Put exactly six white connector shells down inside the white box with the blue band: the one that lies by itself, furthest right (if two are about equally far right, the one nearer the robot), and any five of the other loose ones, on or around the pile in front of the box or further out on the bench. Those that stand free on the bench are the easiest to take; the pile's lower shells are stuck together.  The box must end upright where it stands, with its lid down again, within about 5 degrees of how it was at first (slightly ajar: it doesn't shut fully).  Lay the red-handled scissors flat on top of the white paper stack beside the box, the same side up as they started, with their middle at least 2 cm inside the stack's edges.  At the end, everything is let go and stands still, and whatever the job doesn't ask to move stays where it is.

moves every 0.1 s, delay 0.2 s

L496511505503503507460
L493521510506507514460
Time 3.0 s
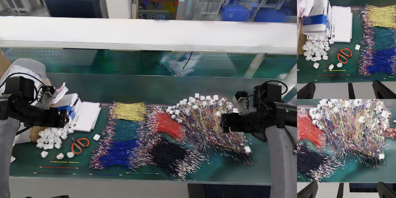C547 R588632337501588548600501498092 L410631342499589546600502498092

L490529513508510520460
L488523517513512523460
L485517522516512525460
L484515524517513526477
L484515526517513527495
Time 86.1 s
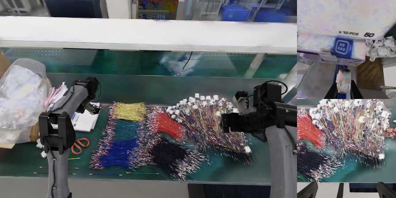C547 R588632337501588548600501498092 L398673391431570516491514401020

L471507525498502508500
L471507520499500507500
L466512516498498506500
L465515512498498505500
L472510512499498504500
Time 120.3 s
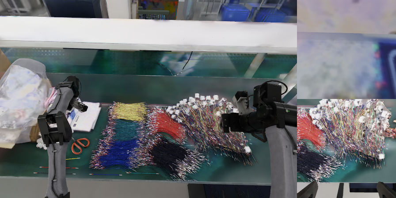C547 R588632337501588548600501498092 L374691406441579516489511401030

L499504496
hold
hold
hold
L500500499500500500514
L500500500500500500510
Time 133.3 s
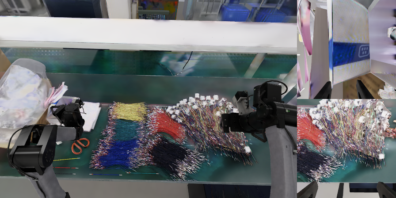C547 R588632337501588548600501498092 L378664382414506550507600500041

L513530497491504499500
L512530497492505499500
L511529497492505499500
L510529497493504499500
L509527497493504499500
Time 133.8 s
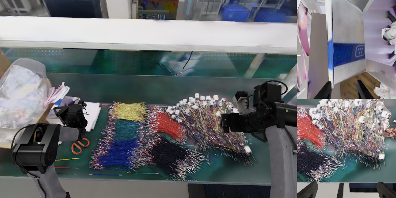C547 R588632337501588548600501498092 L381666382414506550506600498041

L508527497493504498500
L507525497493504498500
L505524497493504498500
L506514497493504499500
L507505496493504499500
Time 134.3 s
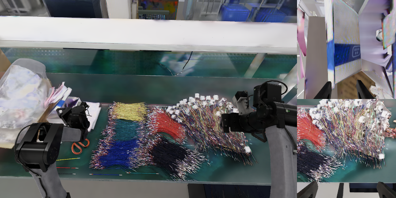C547 R588632337501588548600501498092 L383669382414507550506600498041

L508495496493504499500
L508484496494504499500
L505481497497503498500
L504483498
L503489500
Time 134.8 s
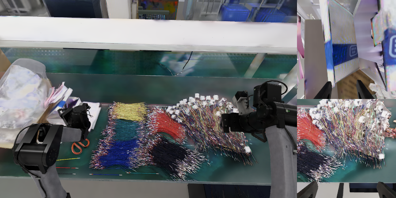C547 R588632337501588548600501498092 L385669382415510551506599491041

L503493499
L503492500
L503490500502502499500
L503490500502502499500
L502493500
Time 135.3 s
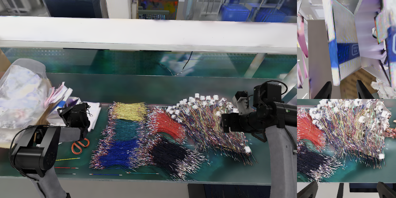C547 R588632337501588548600501498092 L385668381415511551507599490041

L501497500
hold
hold
hold
hold
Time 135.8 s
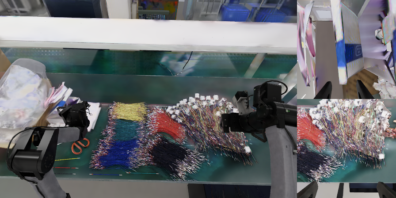C547 R588632337501588548600501498092 L386665382416511553508599491041

L488501501
L476500502
L473504503
L472508502
L488513503500501502495
L502521504500502502495
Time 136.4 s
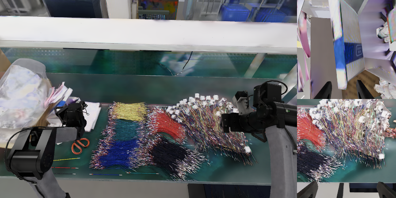C547 R588632337501588548600501498092 L380665381416512553509599492041

L504523502498501502494
L505526499497500502494
L507524497497500502494
L509525496497500501495
L505524495496499501500
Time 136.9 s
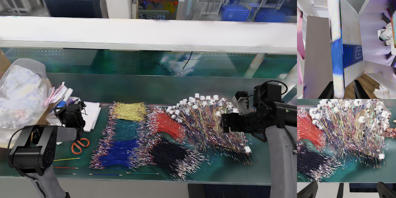C547 R588632337501588548600501498092 L380667383417510554509599495031

L502523494497498501500
L500523493497497502500
L501524492497497502500
L501525492497497501500
L501523492497497501500
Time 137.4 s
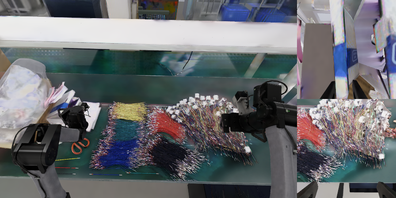C547 R588632337501588548600501498092 L384671384418511556509599494028

L499521492498496501500
L498519491498496501500
L497518491498496501500
L496517491498496501500
L496517492498497501500
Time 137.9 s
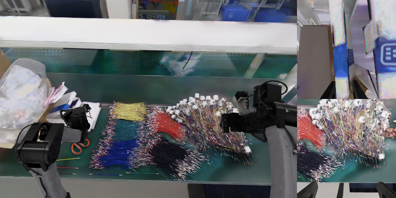C547 R588632337501588548600501498092 L385673384418511557508599493028

L497517492497497501500
L497514493497497501500
L498506495
L499501498
hold
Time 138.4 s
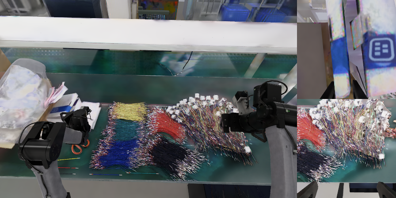C547 R588632337501588548600501498092 L384677382417512554508599491028

hold
hold
hold
L511499499
L521497498
L533496495
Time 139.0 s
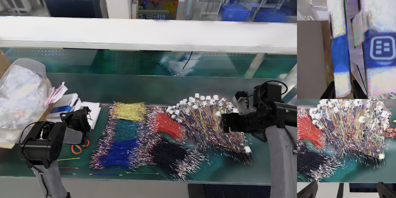C547 R588632337501588548600501498092 L384677382416511553508599492028

L538496490
L525496489
L513495486501492493500
L504493483504486487500
L502491482506483482500
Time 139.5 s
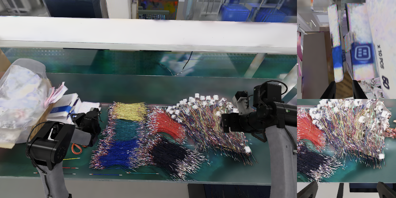C547 R588632337501588548600501498092 L399679381418512556508599491028

L503489481507482480500
L503494476505482480517
L500500470503481480517
L500501467502481480509
L501502467502482479500
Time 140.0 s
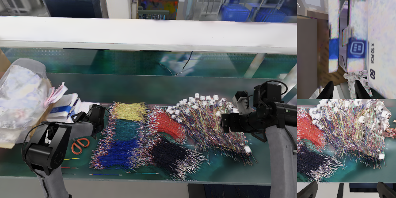C547 R588632337501588548600501498092 L401679378414527543531595503040

L503504467501482478500
L504506467500482478500
L505506468500482478500
L505506468499483478500
L505506468499483478500
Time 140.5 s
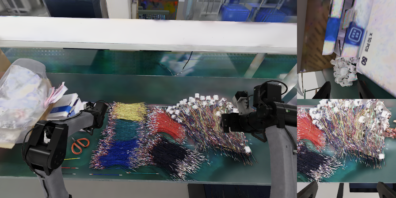C547 R588632337501588548600501498092 L402680371416546529552583521044

L505503469499482478500
L506499471501482477500
L505496472502482477500
L503494471502481477500
L504490471503482477500
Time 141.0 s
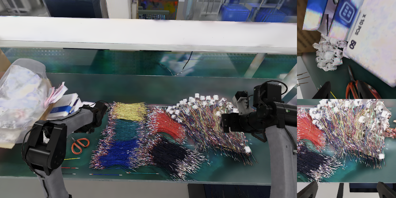C547 R588632337501588548600501498092 L406686364427566517567566534044

L505489471503482477500
L506490470503482477500
L506494468502482477500
L506498465500482477500
L506501465500483476500
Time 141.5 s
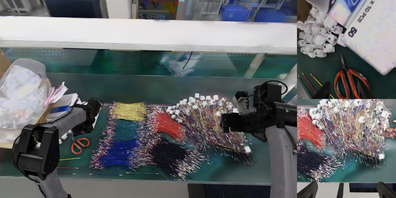C547 R588632337501588548600501498092 L407687359444582511573542554044

L507502467500483476500
L507503472501484477500
L507502479502486479500
L507502484502488481500
L506500488503490483500
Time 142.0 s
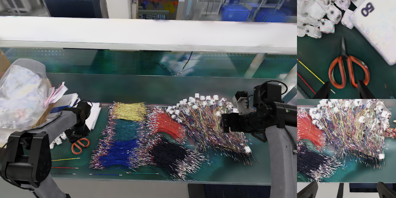C547 R588632337501588548600501498092 L408691351465594505568522570044

L506499491503490484500
L505499493503491485500
L504498494503491486500
L504496493502494489500
L504493492501496492500
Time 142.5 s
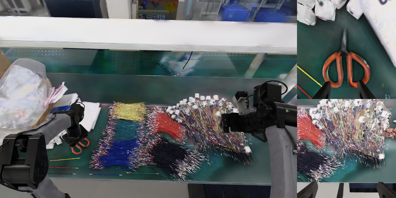C547 R588632337501588548600501498092 L409695349481598505562508578044

L504491492501498495500
L503490492500499496500
L502489491500499496500
L502489491500499496500
L501490493
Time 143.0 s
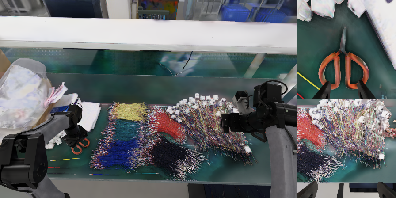C547 R588632337501588548600501498092 L410696349486599506559503581044

L501495491
L501500491496500499500
L501502493496500500500
L500501495
L500501498
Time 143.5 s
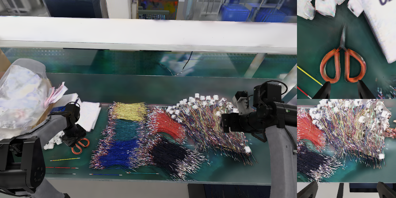C547 R588632337501588548600501498092 L410693348488599508558500581044

hold
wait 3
L500510502
L501518502500501500500
L501519502
L500521505
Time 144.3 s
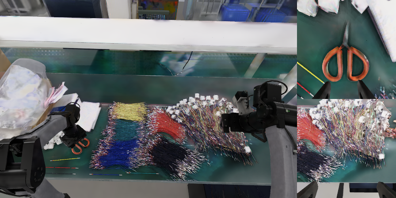C547 R588632337501588548600501498092 L410694347489599506558502581044

L500520508
L499520508
L499519508
L499517507
L499516507
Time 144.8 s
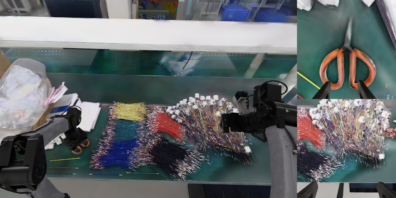C547 R588632337501588548600501498092 L410699346489599505558503581044

L498516507
L498515507
L499513506
L499511505
L499509504501501500495
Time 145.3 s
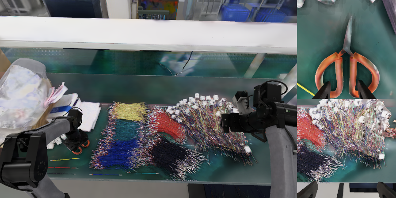C547 R588632337501588548600501498092 L410703346489599505558503581044

L499509504501501500495
L499509503500501500494
L499508503500501500494
L499507503500501500494
L499506502500501501494
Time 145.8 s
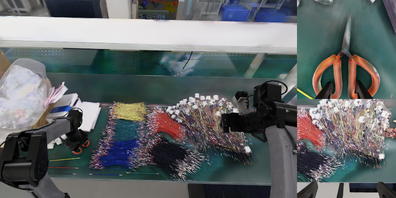C547 R588632337501588548600501498092 L410704347489599505558502581037

L498505501500501501494
L498505500500501501494
L498505500499501501494
L498505499499501501495
L498505499499501501495
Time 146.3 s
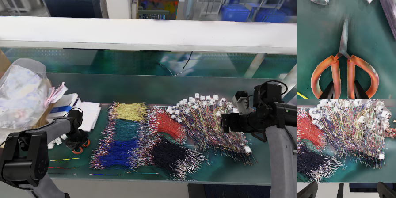C547 R588632337501588548600501498092 L410704348489599506558501581031

L498505499499501501507
L498505500
L498505499
L498505499
L498505499
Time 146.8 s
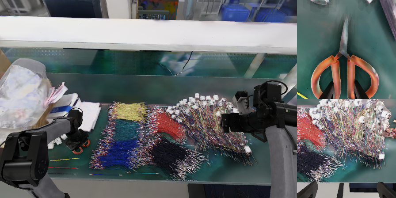C547 R588632337501588548600501498092 L410704348489599506558501581030

L498505499
L498505499
L498505499
L498489500
L498474499
L497456505
L497440510501503501500
L497446520502511501500
L497460521501519501500
L498476522499524501500
L499487524497527501500
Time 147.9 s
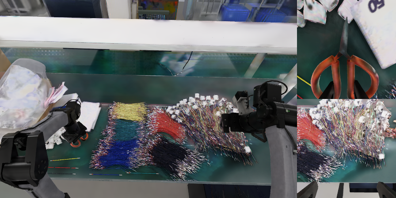C547 R588632337501588548600501498092 L410693354489599508562500579030

L500493527497529500500
L500492529498529499500
L500489531500530499500
L501488533500530499500
L502489532500530499500
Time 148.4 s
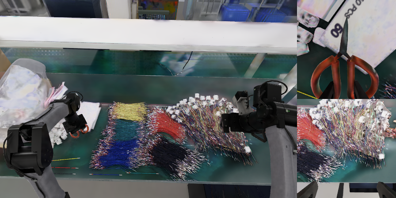C547 R588632337501588548600501498092 L408691365490599510582503557030

L502489532500530499500
L502490530499530499500
L502490530499530498500
L503490519499523498500
L503495514499519498500
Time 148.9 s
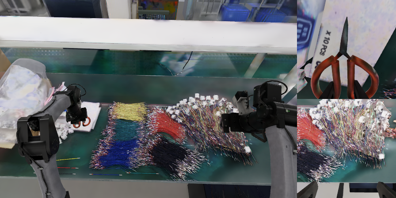C547 R588632337501588548600501498092 L407691380493599513596504526030

L504498510498517498500
L504500514499515498500
L504498511500511498500
L504498505500507498500
L504497503501505498500
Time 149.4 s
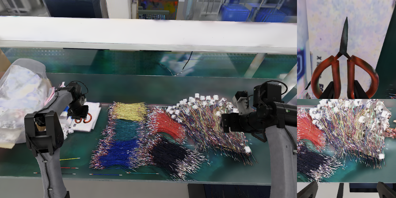C547 R588632337501588548600501498092 L406693387495599512600504506030

L503499503501503498500
L503502503501503498500
L504504502501502498500
L504507502501502498500
L504507502501502498500
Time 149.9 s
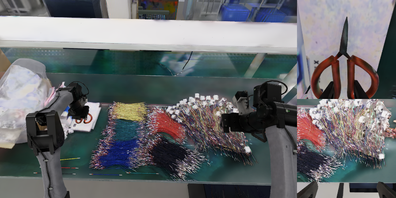C547 R588632337501588548600501498092 L406695387496599512600504502030

L503503504501502498500
L503500504502502498500
L503498504502502498500
L504497504502502498500
L504497504502502498500
